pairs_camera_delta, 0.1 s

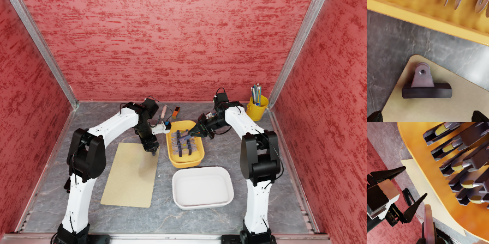R 36 48 913, -78 38 49, 56 78 28, 7. L -151 100 972, 12 59 80, 42 70 -58, 78. Camera 888, 0 -63 -77

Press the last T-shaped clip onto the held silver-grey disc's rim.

R: position x=+0 y=+0 z=+0 rotation rx=-0.1 ry=-0.1 rz=-0.1 grip=-7 | L: position x=+1 y=+6 z=+5 rotation rx=-0.1 ry=-0.1 rz=-0.2 grip=+1
